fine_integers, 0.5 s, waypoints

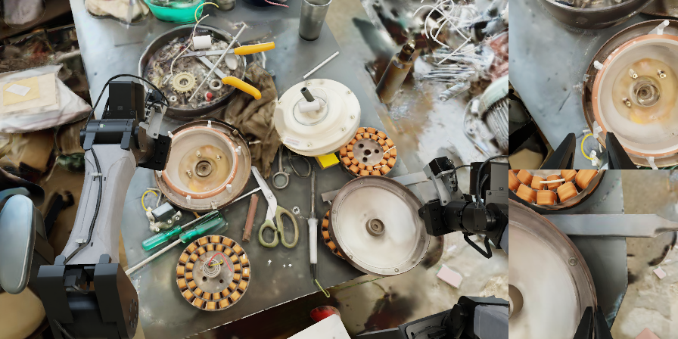R 236 -342 45, 41 15 -90, -1 -99 -17, 4. L 501 178 118, 33 -12 -94, -48 -88 -6, 31. Camera 77 84 924, 37 -11 -92, -28 -96 0
23633,-34179,4518,-29138,684,-6222,350,50056,17778,11848,29634,-7714,5458,3093

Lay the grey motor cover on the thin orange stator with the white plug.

23640,-34198,4521,-29138,685,-6214,0,50491,17187,11981,29425,-7853,5660,2984
